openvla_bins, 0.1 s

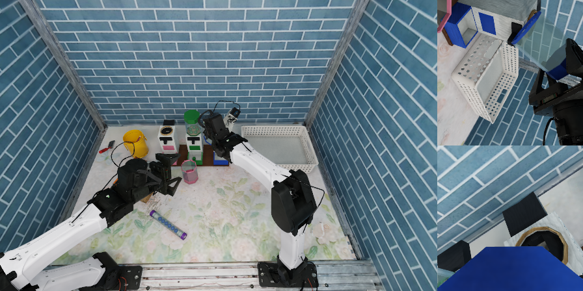R 3 -66 879, -1 -34 94, 82 53 20, 65. L -144 78 742, 56 -33 76, 3 -91 -41, 91. Camera 867, 0 -64 -77

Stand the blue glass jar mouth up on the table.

126 135 125 126 117 136 113 128 128 128 128 128 128 254
